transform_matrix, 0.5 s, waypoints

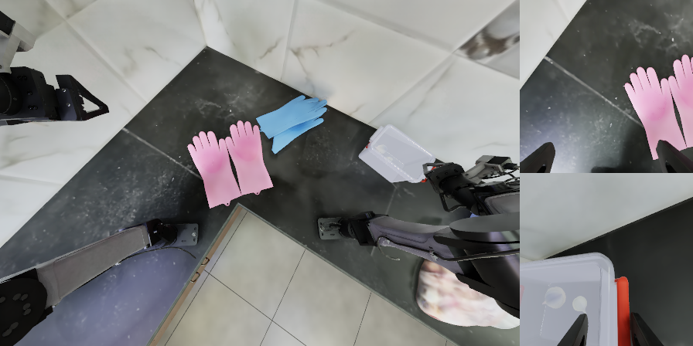R 181 -595 102, 67 -32 -67, -67 -65 -36, 40. L 272 357 318, 47 0 -88, 3 -100 2, 92. Camera 55 5 566, 28 -3 -96, -4 -100 2
right matrix: 0.315 -0.671 0.671 0.181 -0.689 -0.648 -0.324 -0.595 0.652 -0.360 -0.667 0.102; gripper: 0.040
left matrix: 0.880 0.033 0.475 0.272 0.038 -0.999 0.000 0.357 0.474 0.018 -0.880 0.318; gripper: 0.092

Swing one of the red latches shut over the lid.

right matrix: 0.453 -0.744 0.491 0.176 -0.628 -0.658 -0.416 -0.581 0.633 -0.120 -0.765 0.090; gripper: 0.022
left matrix: 0.879 0.032 0.475 0.272 0.036 -0.999 -0.001 0.357 0.475 0.018 -0.880 0.318
